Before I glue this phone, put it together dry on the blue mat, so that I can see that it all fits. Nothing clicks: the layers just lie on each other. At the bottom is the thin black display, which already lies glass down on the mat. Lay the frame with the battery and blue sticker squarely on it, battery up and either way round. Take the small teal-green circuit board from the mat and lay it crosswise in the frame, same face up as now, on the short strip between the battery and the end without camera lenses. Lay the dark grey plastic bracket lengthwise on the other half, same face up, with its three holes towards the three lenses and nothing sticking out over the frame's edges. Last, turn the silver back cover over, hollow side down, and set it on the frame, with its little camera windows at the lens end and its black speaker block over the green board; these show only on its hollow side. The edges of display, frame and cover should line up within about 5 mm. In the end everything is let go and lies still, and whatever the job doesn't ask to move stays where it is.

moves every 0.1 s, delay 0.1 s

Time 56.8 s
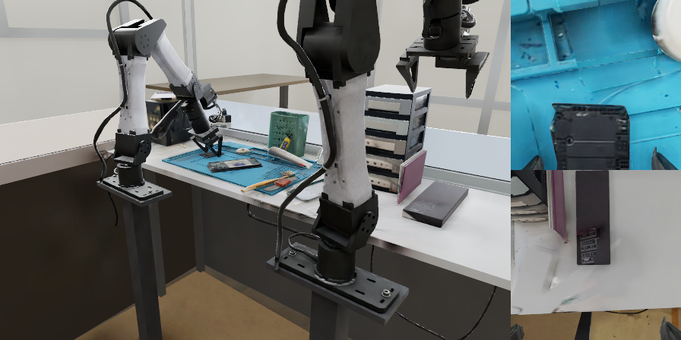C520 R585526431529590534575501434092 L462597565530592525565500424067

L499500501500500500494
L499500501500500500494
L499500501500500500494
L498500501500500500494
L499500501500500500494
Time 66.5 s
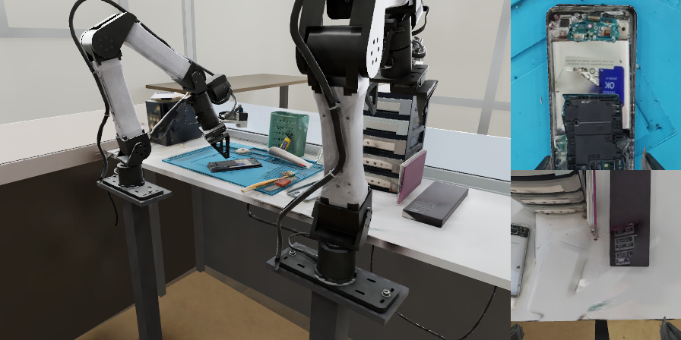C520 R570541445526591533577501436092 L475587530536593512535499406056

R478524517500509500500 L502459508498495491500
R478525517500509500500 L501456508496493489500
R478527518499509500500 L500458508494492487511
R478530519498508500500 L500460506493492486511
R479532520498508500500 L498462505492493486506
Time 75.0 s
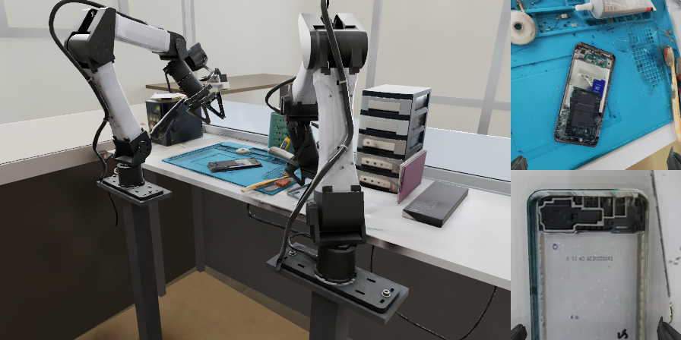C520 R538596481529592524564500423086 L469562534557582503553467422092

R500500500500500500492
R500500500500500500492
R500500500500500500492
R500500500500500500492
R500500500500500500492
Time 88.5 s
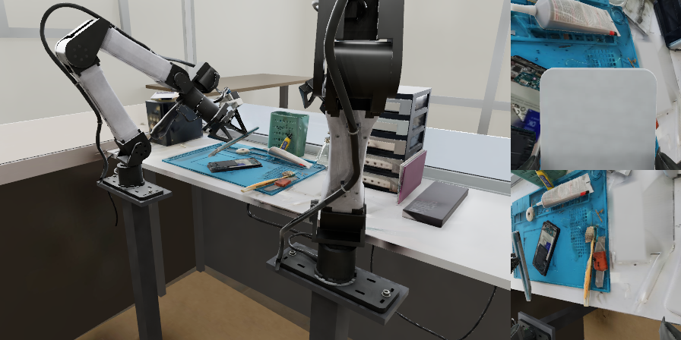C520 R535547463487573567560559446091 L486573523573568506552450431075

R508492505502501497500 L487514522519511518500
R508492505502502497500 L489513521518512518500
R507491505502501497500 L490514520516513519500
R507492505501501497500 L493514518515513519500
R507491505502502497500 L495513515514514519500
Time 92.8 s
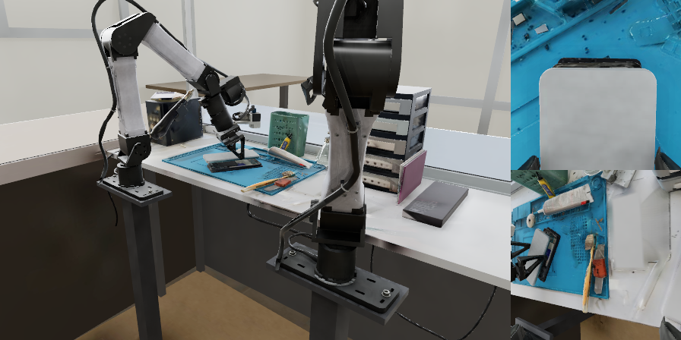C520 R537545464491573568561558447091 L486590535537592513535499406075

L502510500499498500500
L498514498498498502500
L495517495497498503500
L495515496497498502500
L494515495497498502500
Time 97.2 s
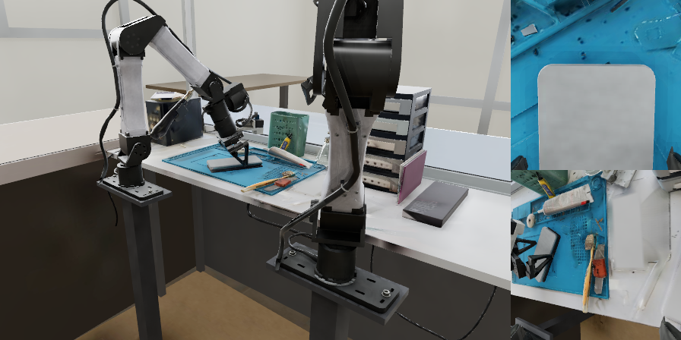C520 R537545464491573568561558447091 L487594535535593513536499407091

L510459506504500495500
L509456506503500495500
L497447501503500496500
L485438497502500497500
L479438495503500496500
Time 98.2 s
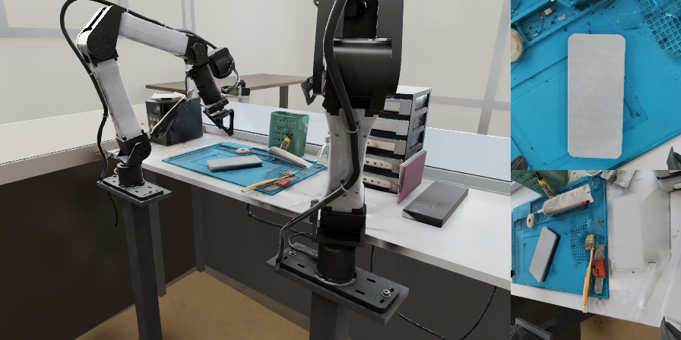C520 R537545464491573568561558447091 L477569531535593514537500407091

L503489502501501497500
L503489502501501497500
L502489502501501497500
L503489502501501497500
L503489502501501497500
L502489502501501497500
L502489502501501497500
L503489502501501497500
L503489502501501497500
L502489502
L503489502501501497500
L503489502501501497500
L502489502501501497500
L503489502501501497500
L503489502501501497500
L503489502501501497500
L503489502501501497500
L503489502501501497500
L502490501
L502492500
L501496499
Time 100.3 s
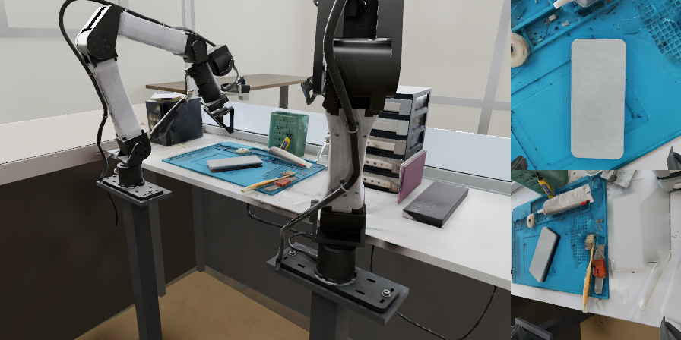C520 R537545464491573568561558447091 L477567532536592515536501407092

L501498499
L501498499
L501498499
hold
L501498499
hold
L501498500
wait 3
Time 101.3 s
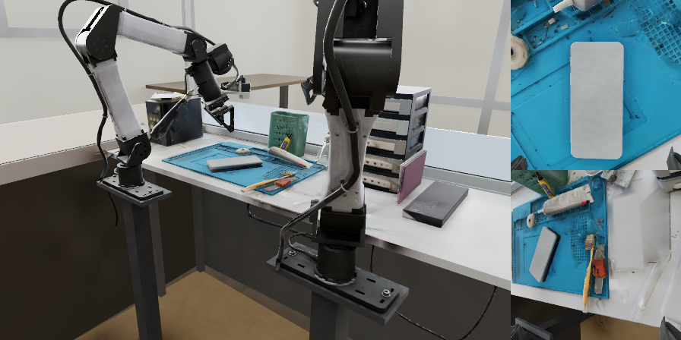C520 R537545464491573568561558447091 L477566531537592514536500407092

hold
hold
hold
hold
hold
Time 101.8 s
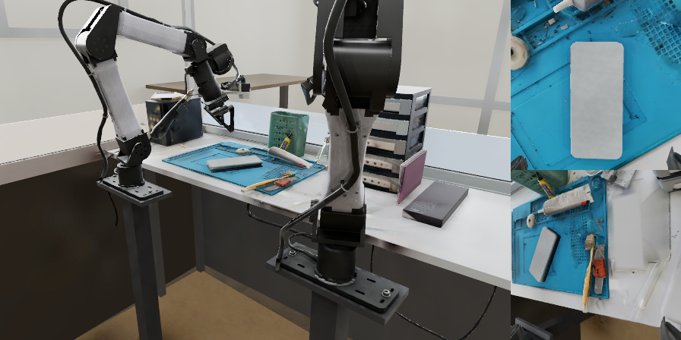C520 R537545464491573568561558447091 L477566532537592514536500407092

done
